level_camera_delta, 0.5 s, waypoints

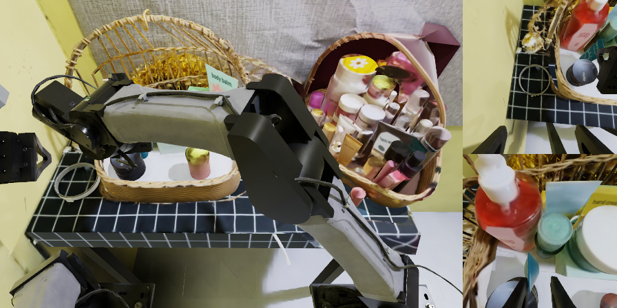R -204 438 404, -4 69 72, 100 -2 8, 26. L -336 348 265, -5 80 59, 100 0 8, 73. Camera 551, 0 78 62, 100 0 0

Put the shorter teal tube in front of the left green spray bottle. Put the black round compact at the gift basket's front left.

R503459485501500502499 L500500500499500499499
